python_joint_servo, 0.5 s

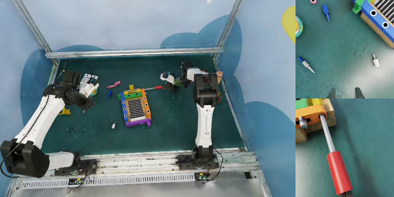R joints 0 134 93 -39 -54 -76, 460 -170 33, 10 81 -58, 99 -15 -3, 0. L joints -11 72 64 -59 10 22, 272 221 189, 35 -25 -90, -57 -82 0, 21. Camera -196 -40 946, 54 -3 -84, -5 -100 0
right.servo_j([0.006, 2.342, 1.631, -0.681, -0.939, -1.320])
right.gripper.move(0.000)
left.servo_j([-0.192, 1.254, 1.125, -1.036, 0.180, 0.379])
left.gripper.move(0.021)

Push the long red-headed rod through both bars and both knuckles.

right.servo_j([0.016, 2.329, 1.632, -0.670, -0.951, -1.318])
